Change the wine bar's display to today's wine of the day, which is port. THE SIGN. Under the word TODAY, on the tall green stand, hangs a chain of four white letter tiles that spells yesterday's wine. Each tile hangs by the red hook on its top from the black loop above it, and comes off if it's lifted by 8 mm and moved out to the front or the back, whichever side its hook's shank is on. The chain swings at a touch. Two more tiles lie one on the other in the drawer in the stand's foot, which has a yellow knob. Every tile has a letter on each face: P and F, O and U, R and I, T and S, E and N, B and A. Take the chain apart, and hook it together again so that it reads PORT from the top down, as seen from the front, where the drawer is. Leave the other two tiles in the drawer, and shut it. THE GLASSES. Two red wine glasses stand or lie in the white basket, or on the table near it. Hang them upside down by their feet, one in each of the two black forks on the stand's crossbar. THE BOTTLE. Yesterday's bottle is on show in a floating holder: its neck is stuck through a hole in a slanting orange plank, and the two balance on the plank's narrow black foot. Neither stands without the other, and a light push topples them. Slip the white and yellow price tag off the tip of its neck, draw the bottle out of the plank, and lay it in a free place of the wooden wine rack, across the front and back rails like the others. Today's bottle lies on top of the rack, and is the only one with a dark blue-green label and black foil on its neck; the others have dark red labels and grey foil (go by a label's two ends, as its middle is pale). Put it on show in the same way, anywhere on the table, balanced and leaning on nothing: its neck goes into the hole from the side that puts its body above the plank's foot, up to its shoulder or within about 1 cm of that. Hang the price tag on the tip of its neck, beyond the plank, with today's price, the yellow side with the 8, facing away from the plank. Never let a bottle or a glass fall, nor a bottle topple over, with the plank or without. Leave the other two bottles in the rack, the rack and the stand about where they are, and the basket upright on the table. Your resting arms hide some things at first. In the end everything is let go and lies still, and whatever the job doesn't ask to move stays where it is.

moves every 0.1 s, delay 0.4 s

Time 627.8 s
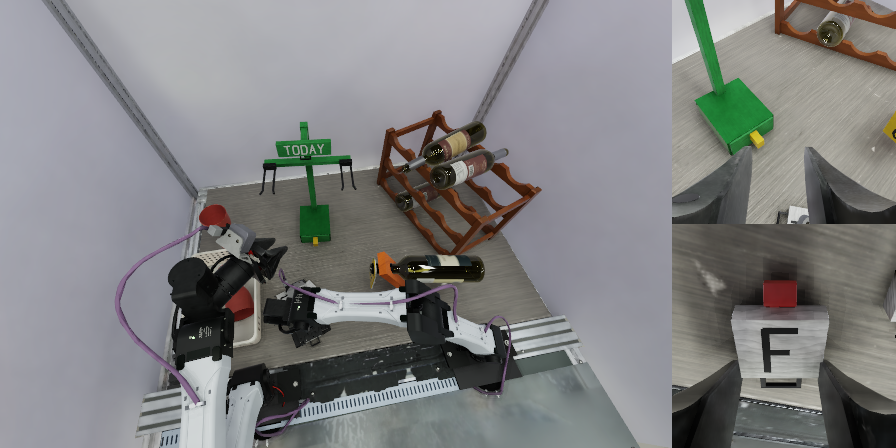C557 R485701282491599506589505545050 L470628320556509582583500444032

R479459523486486531490
R478451523488486532490
R481454513492488527490
R482448513495489528490
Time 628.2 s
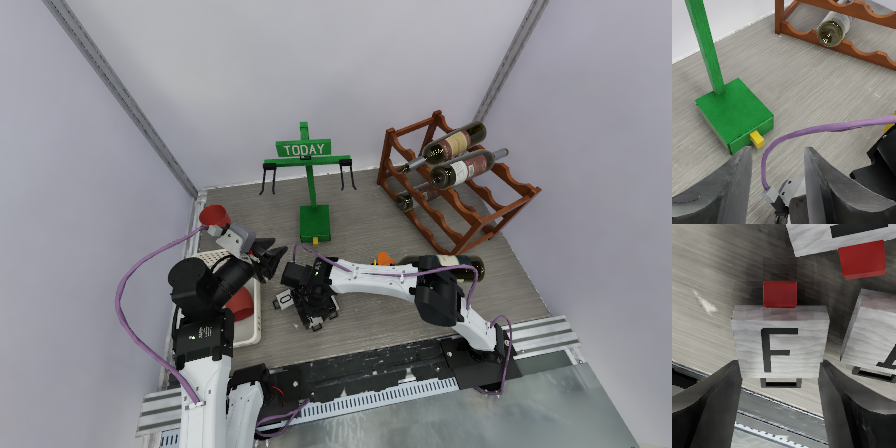C557 R485699293475596486585529545050 L470628320556509582583500444032

R481442514497489530490
R482443511498490528490
R484438514500490529490
R486435518502491530490
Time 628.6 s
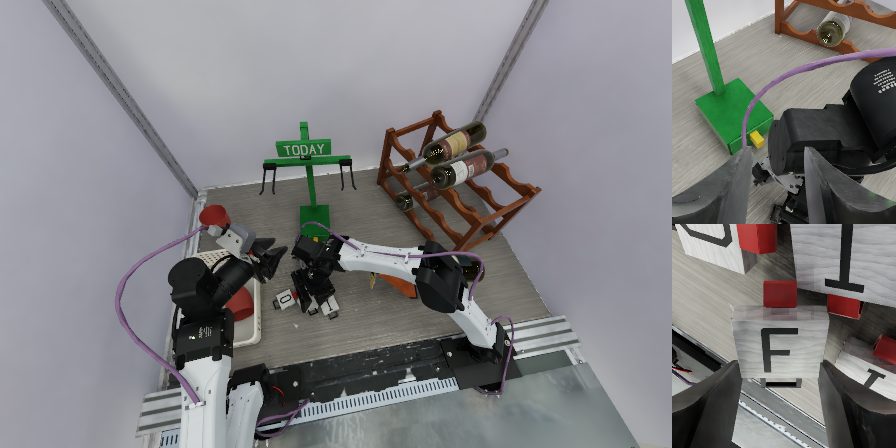C557 R481695302459587474576549544050 L470628320556509582583500444032

R487436517503491529490
R488431517505491530490
R490427516506491531490
R491430513507491530490
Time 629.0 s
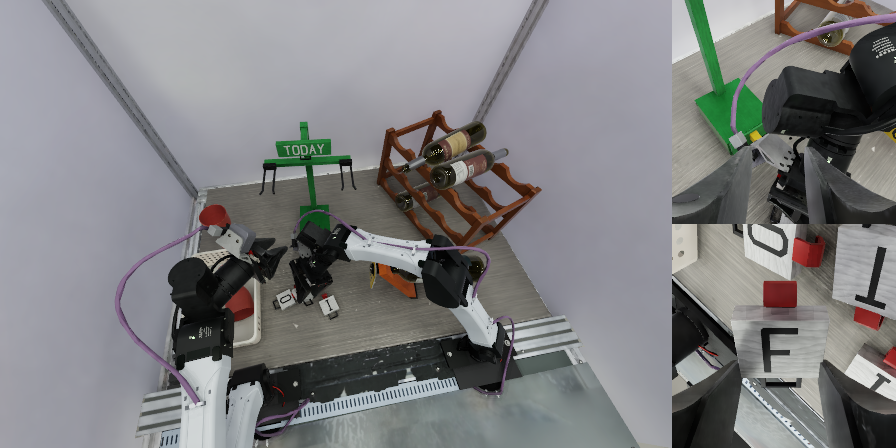C557 R478685307443576469562564545050 L470628320556509582583500444032

R494427514509490531490
R497426515511490531490
R499433512511490528490
R502432512512490529490
